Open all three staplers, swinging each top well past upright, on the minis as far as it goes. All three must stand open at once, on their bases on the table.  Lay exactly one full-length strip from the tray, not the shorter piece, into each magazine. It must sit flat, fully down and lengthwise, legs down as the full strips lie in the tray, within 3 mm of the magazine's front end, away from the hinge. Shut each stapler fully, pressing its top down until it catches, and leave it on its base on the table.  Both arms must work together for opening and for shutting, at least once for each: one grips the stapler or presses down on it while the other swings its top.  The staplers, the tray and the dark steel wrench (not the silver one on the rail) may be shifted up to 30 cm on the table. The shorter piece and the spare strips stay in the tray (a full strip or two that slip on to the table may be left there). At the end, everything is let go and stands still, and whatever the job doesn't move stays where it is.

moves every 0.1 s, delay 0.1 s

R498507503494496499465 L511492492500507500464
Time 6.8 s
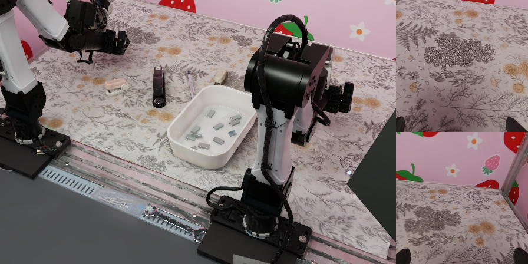C544 R577666461554518583584485448096 L436683540532551579594495465096

R497513507488492497465 L521485484500514501464
R497512508488492497481 L521483484501514501482
R497511509487490497500 L523476481502517501500
R495512510486488497500 L524476477502519501500
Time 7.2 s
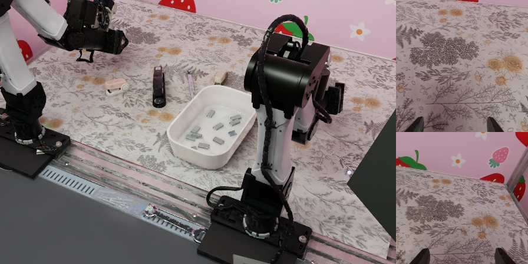C544 R576670462549526583587479455061 L441680536540552575590494456060

R495511508488489497500 L522479479501518501500
R492511507487487497500 L525478476502520501500
R490514507486485498500 L526480473501522502500
R493509506488488498500 L522484476501518502500
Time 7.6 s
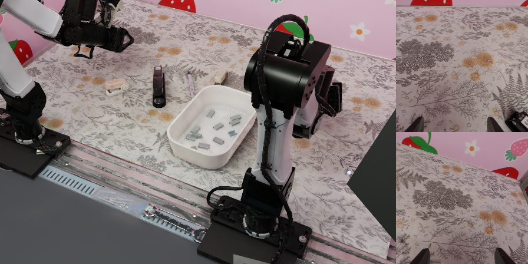C544 R575675463541537583591472468061 L447675529552552567581494442060

R491509505488486498500 L524483474502520502500
R488512503486484499500 L526484472502522502500
R490508502489486499500 L521486477502518502500
R487507501489484500500 L524485475503520501500
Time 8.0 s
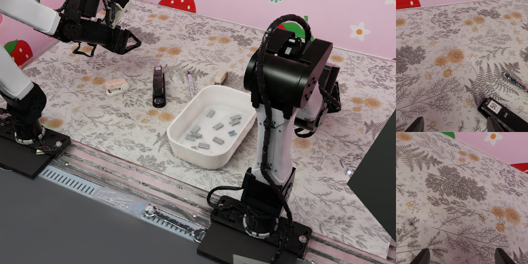C544 R572679464531548582593468483061 L455672521564553556568495427060

R484508499488482501500 L527485473503522501500
R487504499491485501500 L522487478503518501500
R484502498491483502500 L524486476503520500500
R480503495490481503500 L526487473503522500500
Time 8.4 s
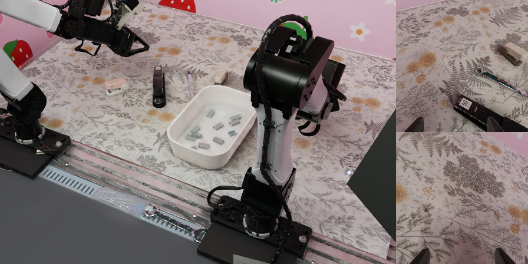C544 R569683463519558579595468500061 L462670513572554543553496416060

R477501493490477504500 L531486467503525500500
R473499490490475506500 L534487462503528500500
R469496486491474508500 L532490461502528501500
R465493483491473509500 L529493459501528501500
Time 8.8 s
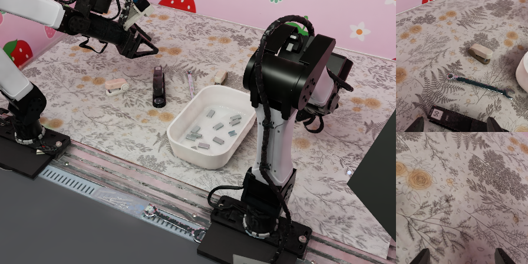C544 R565684462503566575594472521061 L472666503580554526532497405060

R471493486494479508500 L519495471501520500500
R469489484496479510500 L517494469501520499500
R467486481497478512500 L518493466501522499500
R473485485498482511500 L515492473502518499500
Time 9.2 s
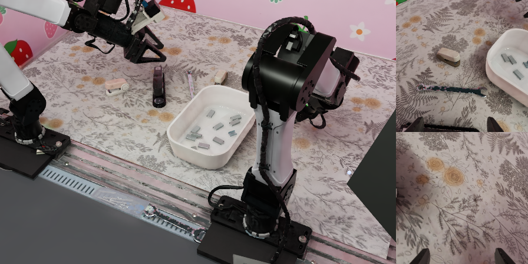C544 R558683458484571569589480541061 L479665493584554508511497401060

R469477484500481513500 L515491471502519498500
R464472481501480515500 L513491470501519498500
R463466479502480518500 L512492473501518498500
R464464479503482518500 L509493477501515498500
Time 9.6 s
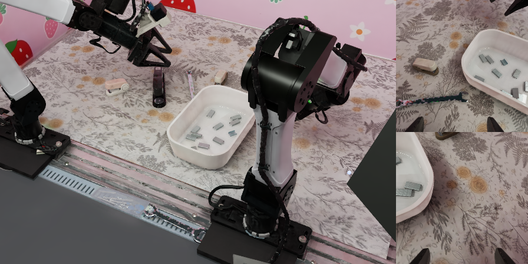C544 R552678455467569564582487556061 L483663484584554494494497400060

R467467480503484517500 L505494482500511499500
R472475483503488515500 L503496488500508499500
R476476486503491514500 L503496492500506499500
R479477488502493513500 L502496495501504499500
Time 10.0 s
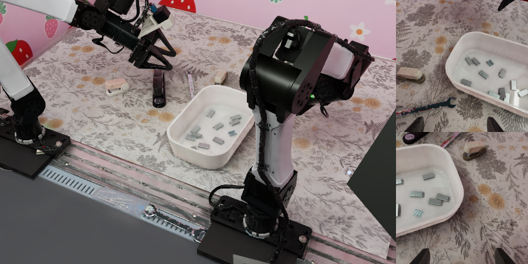C544 R546671451452563561575493566061 L485662480584553486485497401060

R481476490503494512500 L502497496501504499500
R483477491503495511500 L502496496501503499500
R485480491502496510500 L502496497501503499500
R486480492502497510500 L501496498
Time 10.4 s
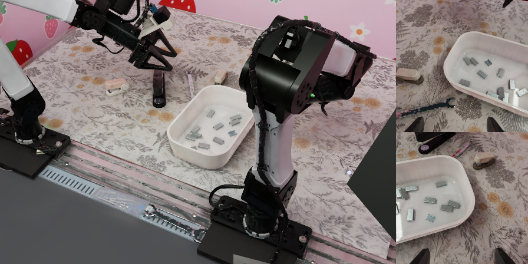C544 R544668449446559559572496569061 L485662479583553485484498401060

R487479493502497510500 L501498498
R488478493503497510500
R489480494502498509500
R490483495502499509500
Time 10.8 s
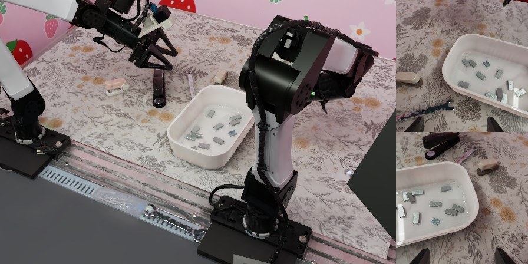C544 R542665449443557559570497571061 L486661478584552484482498402060

R490486495501499508500
R491486496501499508500
R492487496501500507500
R492487496501500507500
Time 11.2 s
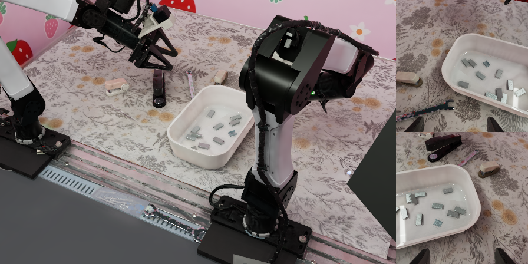C544 R542664448441556559570497572061 L486662478584552483482498402060

R493489497501500506500
R495492498500500504500
R497496499
hold
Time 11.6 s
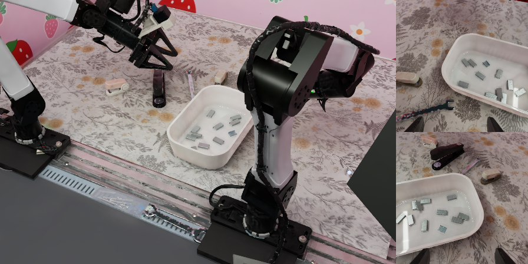C544 R540661448439552560570500572061 L486662478583552483481498402060

hold
hold
hold
R502499515499499499487 L495507507498496504480
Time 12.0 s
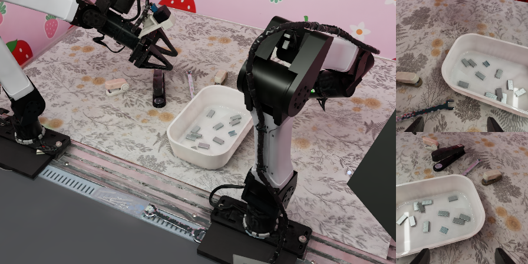C544 R540661448438552560570500572061 L486662478583552483481498402060

R504497529498497499487 L491514514496491509480
R505498534498497498493 L490516517495490511489
R504503539496497498500 L488517520496488513500
R502506540496498498500 L486517521496487513500
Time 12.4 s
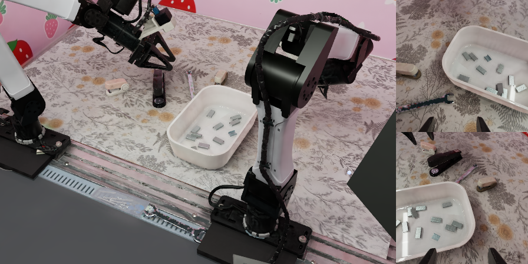C544 R541658455437551558567500574049 L484665480580557485485494401040

R503506545495498497500 L483519520496486514500
R502509547496499496500 L481520520496486515500
R500510547496500495500 L480521520496486516500
R498512547496500495500 L479520520496486516500
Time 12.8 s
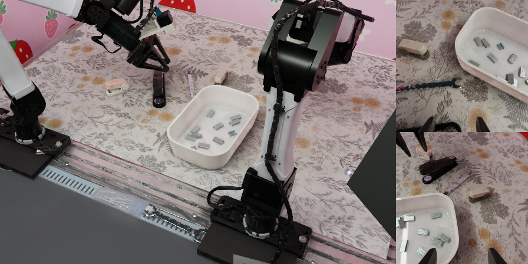C544 R540656468434552554564501577049 L481670485574566490496490401040

R496512548496500495500 L477520518496486516500
R495513548497501495500 L475519517496486517500
R493514547497501495500 L475519516496486517500
R490515547497501495500 L474518515496486517500
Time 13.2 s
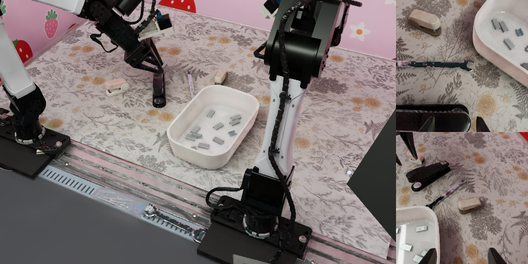C544 R538657482433554551562502579049 L476675489565576495508487401040

R488515548498501496500 L472519514496487517500
R486516547498502496500 L470518513496487518500
R484517546499502496500 L469517512497487518500
R482517546499502496500 L468516511497487518500
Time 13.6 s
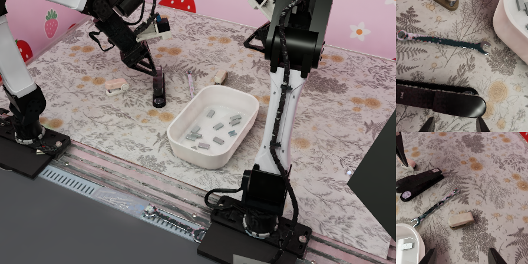C544 R532658495432554549560503580049 L470679493554584498519485403040

R481516545500502496500 L467516510496487518500
R479517544500502496500 L465515510496487519500
R477517543501503496500 L464514509496488519500
R476518543501503497500 L463513507496488519500
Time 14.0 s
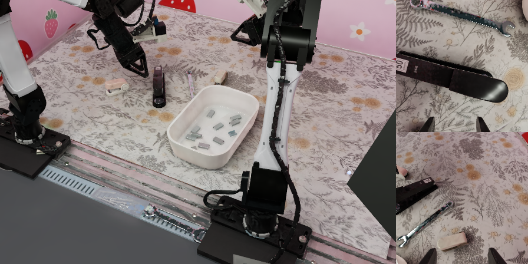C544 R524660507431555547558504581049 L463683496542591501531487406040

R475518541501503497500 L461512505496488521500
R477517538502503497500 L460511504496488521500
R480516533502503497500 L461510503496489520500
R489513525502504497500 L468508501497492516500
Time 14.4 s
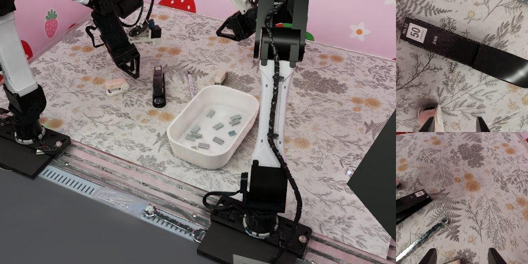C544 R515663517430554546557505582049 L456685498528596501540490409040

R492512522502504497500 L469507500497492515500
R494512520502504497500 L471505500497493515500
R493512521503503496500 L470505501497492514500
R492513519503502496500 L472504501498493514500
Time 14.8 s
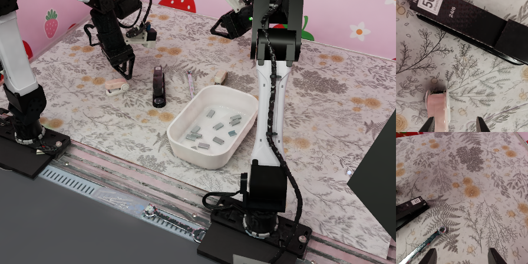C544 R512664520429554546558505582049 L450687499518598500546492411040

R494513517503502496500 L474504499498494512500
R495512516503503496500 L476503498498495512500
R496512516503503496500 L476503498497495511500
R495512516503503496500 L476503498497494512500
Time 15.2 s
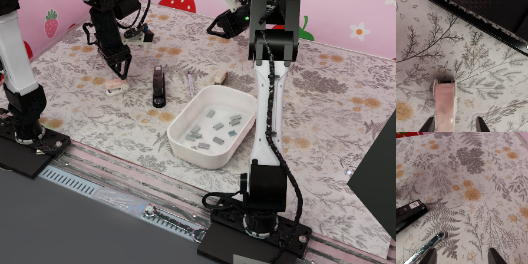C544 R510664522429554546557505582049 L446687499511599500549495413040

R494512517503503496500 L476503497497494512500
R496512515503503496500 L479503497498495510500
R498511514503503496500 L481502497498496508500
R500511513503503496500 L483502497498497507500
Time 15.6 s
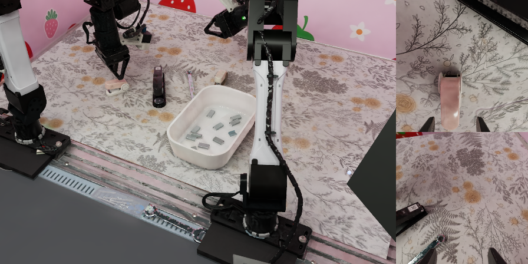C544 R508665523429554546557506582049 L444687500507600500551496414040

R501511513503502496500 L484502497498497507500
R500511513503502496500 L485502497499497507500
R500511512503502496500 L486502497499497507500
R500510509502502497500 L488502498499497505500
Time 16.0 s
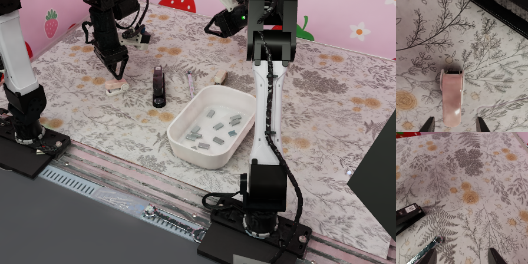C544 R508665524430554547558504581049 L443687500505600500552497414040

R500506506502501498500 L491501498499498504500
R500502504 L494501498
R501500502 L497501498
hold
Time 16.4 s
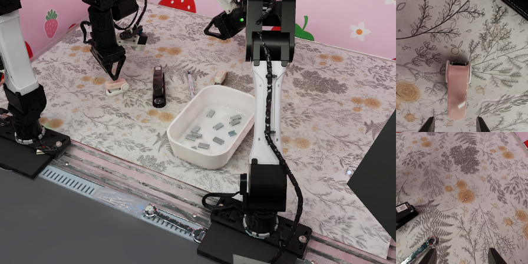C544 R508667526432555549559501581049 L440688500501600499553499416040

hold
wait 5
L501509500500502499500
L502517501500504499500
L502521501500505499500
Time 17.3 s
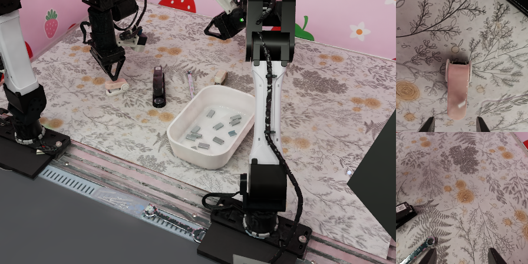C544 R508667526432555549559501581049 L439690499500600498553498415040

L503521503501505499500
L505516505502505497500
L505513505502505497500
L504508505502504497500
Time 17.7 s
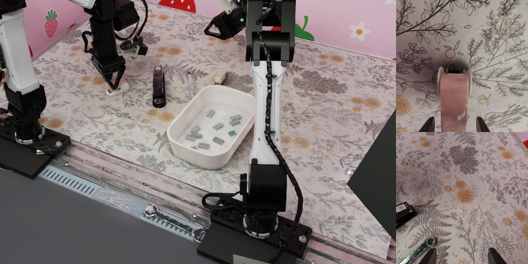C544 R508667526432555549559501581049 L439695499500600498551498414040

L504504504501503498500
L503502504501502498500
L503501503
L503500503
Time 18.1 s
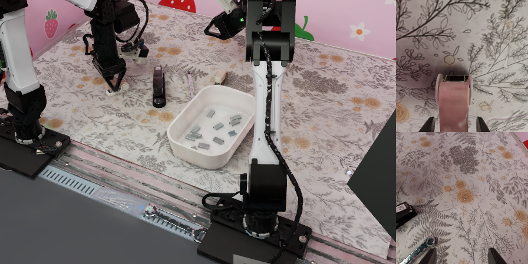C544 R508667526432555549559501581049 L440697499500600498550498413040

L502500502
L502500502
L502500501
L502500500500501499472
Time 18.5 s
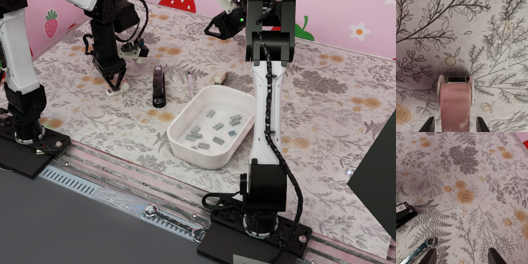C544 R508667526432555549559501581049 L440697500501600499549499413040

L501500500500501500472
L500500500500500500486
L500500500500500500490
L500500500500500500490
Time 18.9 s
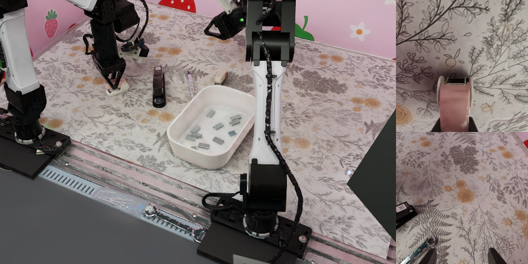C544 R508667526432555549559501581049 L440697500501600499548499412022

L500500500500500500490
L502493502502500498490
L504486504505500496490
L505483507505492494490
L507480510506485493490
L507484512504477494490
L507488513502473495490
L507489512501479495490
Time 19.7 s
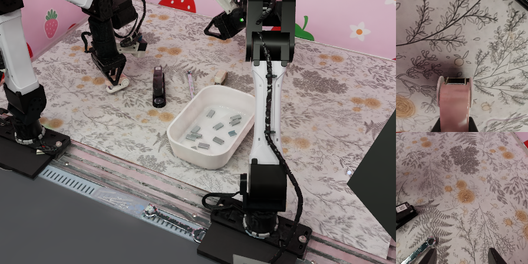C544 R508667526432555548559502581049 L440694501504600502558499419022

L506491509501486496490
L505494505501492498490
L504495503501495498490
L504495503501496498490
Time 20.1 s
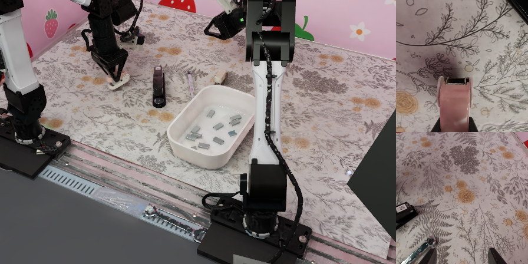C544 R508667526432555548559502581049 L441693503506600503568498427022

L504495503501497498490
L504495503
L503495503
L502497501
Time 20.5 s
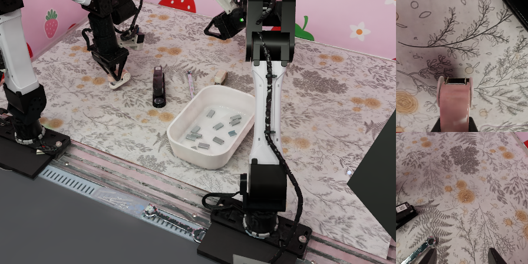C544 R508667526432555548559502581049 L441692504507600504570498428022

L501498500
hold
hold
L501499502499493500490
L501500505498485500490
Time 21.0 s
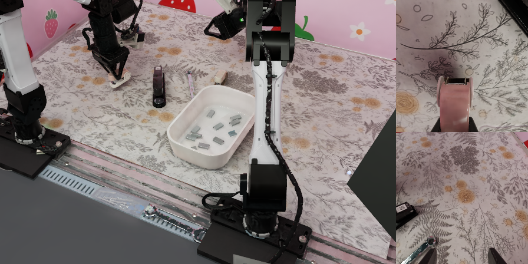C544 R508667526432555548559502581049 L442692504507600504571498429022

L502501508497478500490
L501505509496474500490
L500507509495472501490
L500507510495471501490
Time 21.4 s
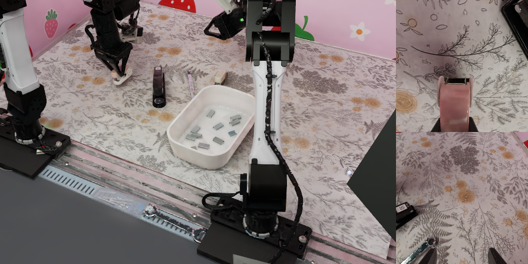C544 R508667526432555548559502581049 L443691506508600504583495444022

L503505512496470500490
L503504513496470500490
L504504514496470500490
L505505514495470501490
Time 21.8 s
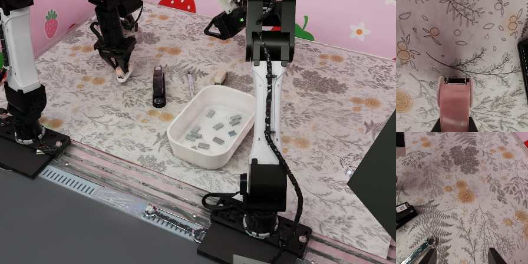C544 R508667526432555548559502581049 L445691511508600504595493469022

L505505515496470501490
L505505515496470501490
L504505515496470501490
L505505516495470502490
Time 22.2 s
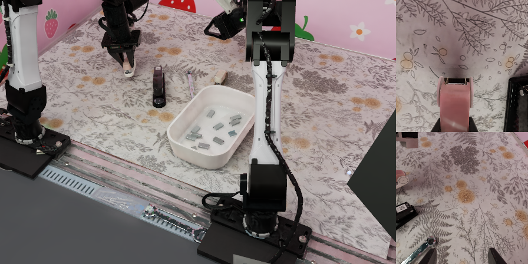C544 R508667526432555548559502581049 L448691516509600505600491497022

L506505516495470502490
L506506516495470502490
L505506515496470501490
L505506514495470501490
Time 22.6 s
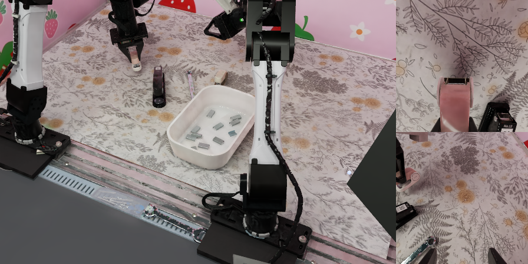C544 R508667526432555548559502581049 L453691522509599505596490525022

L505507513495470501490
L506507513495470502490
L507507510495470502490
L507507508495471502490
